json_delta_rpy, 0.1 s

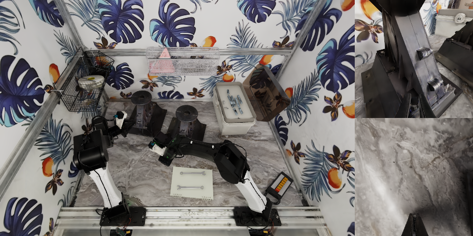R 275 128 20, 14 27 -95, 89 -45 0, 4. L 470 323 104, 69 -69 -20, -70 -71 1, 10. Camera -131 64 893, 63 0 -78, 0 -100 1

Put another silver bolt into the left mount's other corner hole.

{"right": {"grip": 0.00}, "left": {"grip": 0.00}}
